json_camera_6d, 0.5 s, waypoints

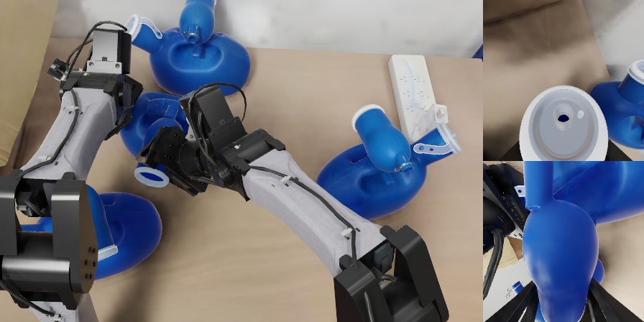R -143 7 773, -71 10 69, 63 53 57, 61. L -243 -111 876, -23 -7 97, 49 -87 6, 51. Camera 853, 5 -46 -89
{"right": {"position": [-0.143, 0.007, 0.773], "rotation": [0.313, -0.842, 0.440, 0.628, 0.531, 0.569], "gripper": 0.061}, "left": {"position": [-0.243, -0.111, 0.876], "rotation": [-0.842, -0.488, -0.230, 0.489, -0.870, 0.056], "gripper": 0.051}}

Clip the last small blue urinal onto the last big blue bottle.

{"right": {"position": [-0.150, -0.007, 0.763], "rotation": [0.315, -0.855, 0.413, 0.603, 0.516, 0.608], "gripper": 0.021}, "left": {"position": [-0.243, -0.111, 0.876], "rotation": [-0.843, -0.488, -0.228, 0.489, -0.870, 0.054], "gripper": 0.011}}
